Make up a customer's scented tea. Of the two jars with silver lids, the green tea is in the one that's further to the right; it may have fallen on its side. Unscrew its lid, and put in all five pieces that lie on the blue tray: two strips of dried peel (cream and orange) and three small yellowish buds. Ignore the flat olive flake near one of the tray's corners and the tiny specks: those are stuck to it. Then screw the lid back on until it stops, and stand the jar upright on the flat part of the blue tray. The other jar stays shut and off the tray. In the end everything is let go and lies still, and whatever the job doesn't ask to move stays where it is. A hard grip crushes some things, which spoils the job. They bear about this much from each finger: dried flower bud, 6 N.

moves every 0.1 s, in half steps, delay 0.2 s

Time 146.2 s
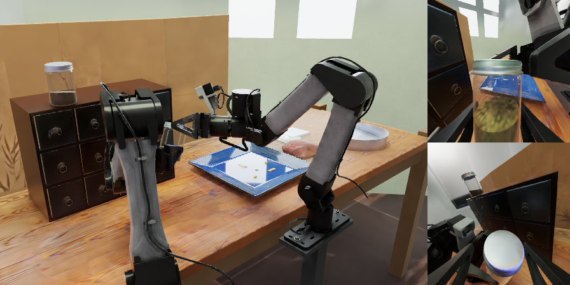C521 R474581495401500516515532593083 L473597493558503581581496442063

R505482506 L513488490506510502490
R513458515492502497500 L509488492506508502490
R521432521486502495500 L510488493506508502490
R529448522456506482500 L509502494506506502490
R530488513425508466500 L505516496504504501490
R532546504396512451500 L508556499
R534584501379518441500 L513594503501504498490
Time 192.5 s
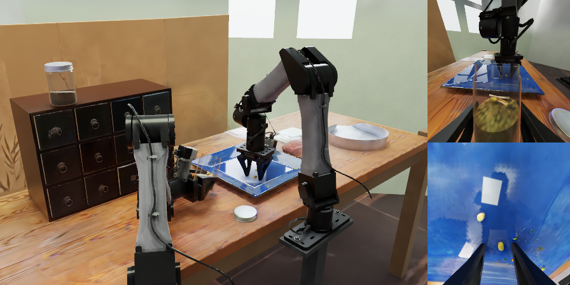C521 R533634520503600499580497440018 L496621496570502572572498430062

R488502499
R488502499
R490502500
R485470496497502508500
R480438493493504510500
R464388485481514521500
R451346472468524529500
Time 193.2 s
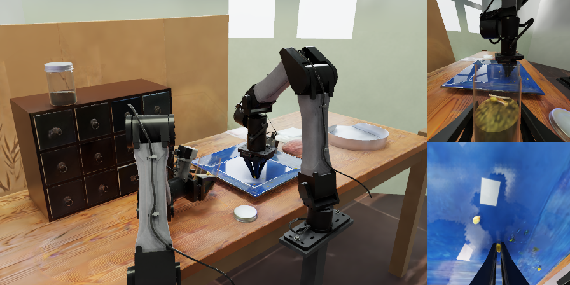C521 R533633520503600498579497439008 L496621496570502572572498430062

R436330446457532533500
R427336417449534534500
R407372384445532529500
R387402368446526524500
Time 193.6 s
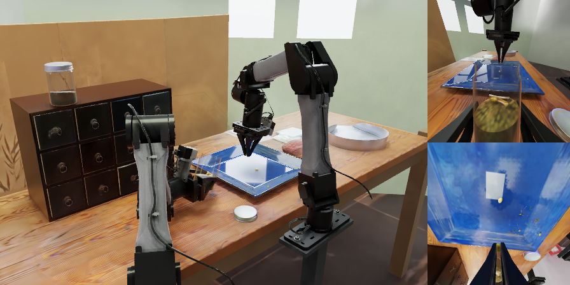C521 R524611523487599493571504430008 L496621496570502572572498430062

R373440366454520518500
R378462379462520514500
R417482414473518509500
R450492447481516508500
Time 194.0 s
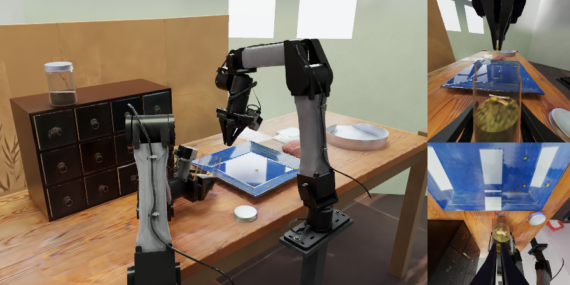C521 R506603507478595477566497425008 L496621496570502572572498430062

R477492475487514507500
R489492482490508507500
R490486480491504506500
R493486480491502506500
